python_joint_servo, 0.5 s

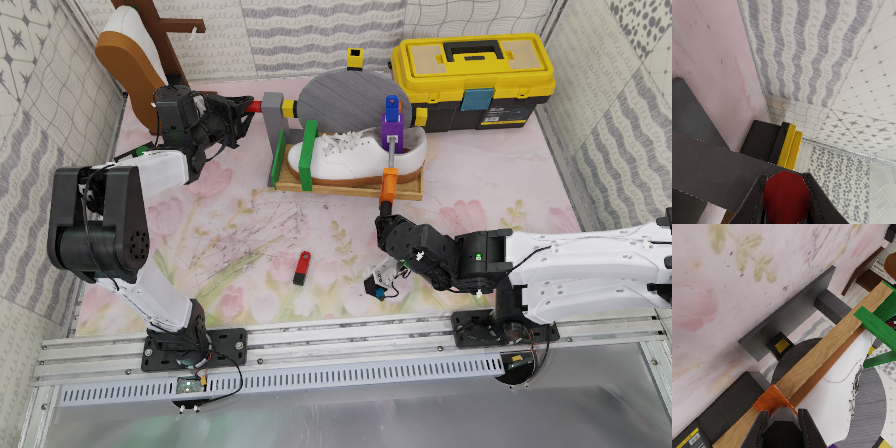R joints 75 56 29 -16 41 -96, 177 -81 141, 78 35 -52, 13 73 68, 23. L joints -5 95 52 24 30 -87, 462 181 186, 77 -57 -28, 31 -5 95, 26. Camera -192 26 833, 48 -2 -88, -7 -100 -2
right.servo_j([1.305, 0.977, 0.500, -0.274, 0.724, -1.681])
right.gripper.move(0.023)
left.servo_j([-0.085, 1.657, 0.910, 0.416, 0.522, -1.524])
left.gripper.move(0.026)

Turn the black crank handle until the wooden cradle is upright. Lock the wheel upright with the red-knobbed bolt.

right.servo_j([1.311, 0.989, 0.494, -0.261, 0.736, -1.681])
right.gripper.move(0.000)
left.servo_j([-0.118, 1.647, 0.913, 0.384, 0.546, -1.522])
left.gripper.move(0.000)
